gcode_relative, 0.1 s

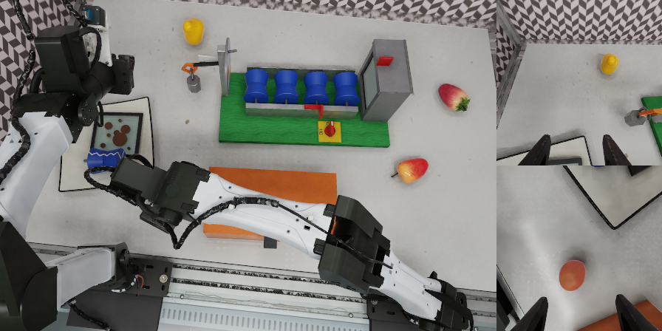R 149 226 72, 16 29 -94, 93 -36 4, 63. L 396 341 197, 81 0 -58, 0 -100 0, 46. Camera -11 50 799, 33 2 -94, 10 -99 1

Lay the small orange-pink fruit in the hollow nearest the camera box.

T1 G91 G1 X0.1 Y0.1 Z0.8 A0.1 B0.2 C0.1 S64.0
T2 G91 G1 X0.0 Y0.0 Z0.0 A0.0 B0.0 C0.0 S45.7
